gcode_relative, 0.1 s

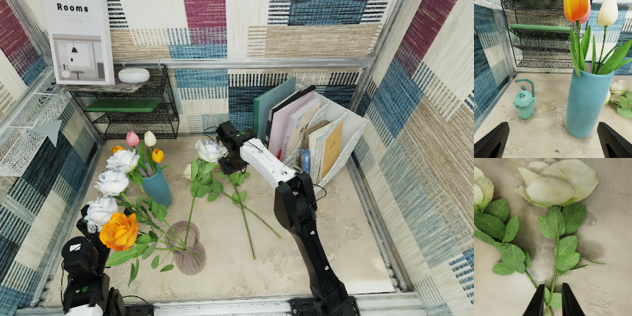R 470 -35 102, 28 14 -95, 45 -89 0, 20. L 265 324 197, 100 1 -10, 1 -100 1, 92. Camera -109 -34 886, 63 -3 -78, -4 -100 0

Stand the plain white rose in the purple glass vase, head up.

T1 G91 G1 X0.4 Y-2.1 Z-16.1 A-0.2 B0.2 C-1.0 S20.3
